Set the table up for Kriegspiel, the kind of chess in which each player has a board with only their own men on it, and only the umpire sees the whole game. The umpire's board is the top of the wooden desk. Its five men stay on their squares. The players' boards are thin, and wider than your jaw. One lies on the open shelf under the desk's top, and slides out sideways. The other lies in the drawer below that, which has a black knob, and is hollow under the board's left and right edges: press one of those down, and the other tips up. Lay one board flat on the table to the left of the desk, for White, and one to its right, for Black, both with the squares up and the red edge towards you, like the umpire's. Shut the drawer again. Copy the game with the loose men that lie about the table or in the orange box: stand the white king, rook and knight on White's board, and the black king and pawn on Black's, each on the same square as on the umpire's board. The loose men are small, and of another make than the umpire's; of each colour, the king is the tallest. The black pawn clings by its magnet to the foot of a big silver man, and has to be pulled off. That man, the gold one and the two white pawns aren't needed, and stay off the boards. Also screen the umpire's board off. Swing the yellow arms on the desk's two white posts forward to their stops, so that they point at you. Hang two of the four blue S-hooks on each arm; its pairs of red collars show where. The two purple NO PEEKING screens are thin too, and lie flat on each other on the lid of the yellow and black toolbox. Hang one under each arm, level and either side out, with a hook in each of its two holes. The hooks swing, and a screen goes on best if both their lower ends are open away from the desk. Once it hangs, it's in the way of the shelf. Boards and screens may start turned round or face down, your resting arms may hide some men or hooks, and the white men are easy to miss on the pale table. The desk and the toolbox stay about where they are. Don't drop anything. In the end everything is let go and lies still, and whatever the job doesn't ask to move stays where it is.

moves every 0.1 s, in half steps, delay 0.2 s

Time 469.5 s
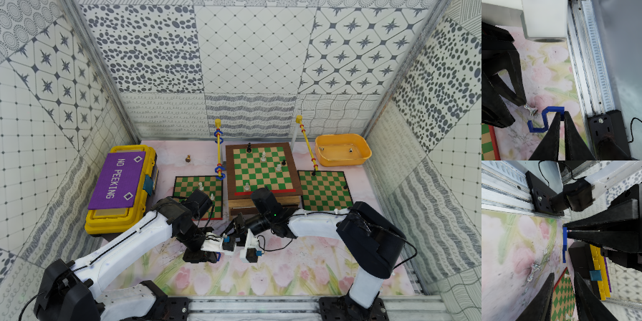C551 R486689321412536469456413523026 L482686305544587477478485404004

hold
R482508497500502498500
R462516492500504498500
R453520489
R449520483
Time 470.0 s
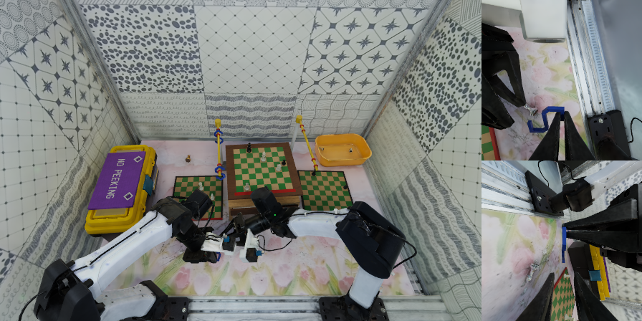C551 R485689321412536469457413523026 L482686305544587477478485404004

R457512483498504498500
R463506488
R476502494
R486504497
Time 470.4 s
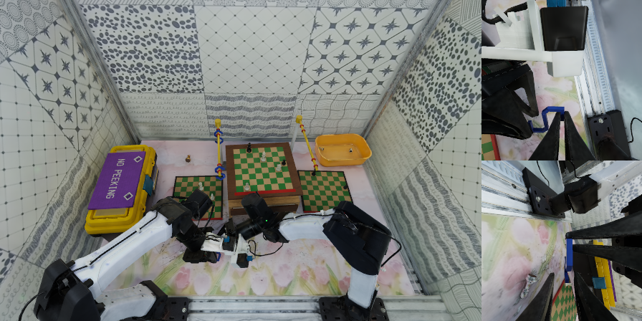C551 R478692317412536468456413523026 L482686305544587477478485404004

R492504501
R494504502
R494506502
R494506500
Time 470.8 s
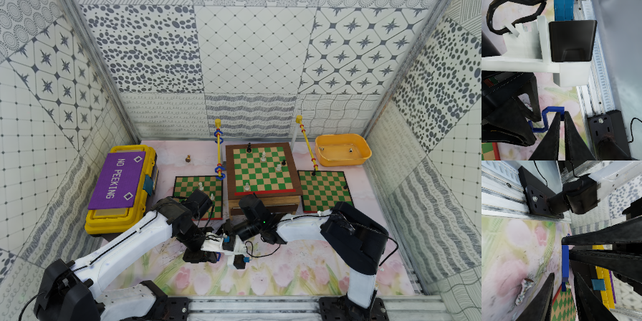C551 R477692317412535468457413523026 L482686305544587477478485404004

R496506500
R498504500
hold
R500502500500500500474
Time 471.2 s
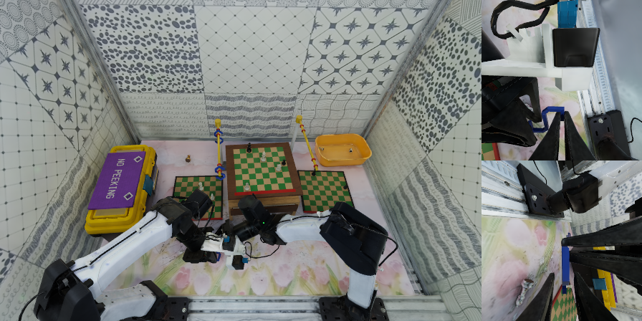C551 R476692317412536469456413524026 L482686305544587477478485404004

R500500500500498500474
R500500498500498500489
hold
hold
